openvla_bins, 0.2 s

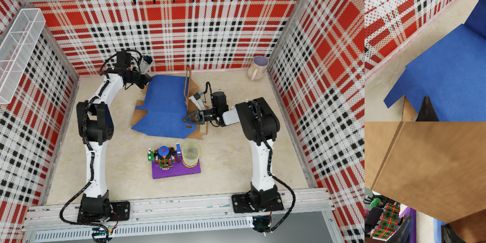R 13 -10 935, -98 17 6, 3 -13 99, 35. L -163 -215 1002, 56 -10 82, 68 62 -39, 0. Camera 874, 0 -52 -86

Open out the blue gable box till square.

124 129 128 128 128 128 97 128 128 128 128 128 128 0
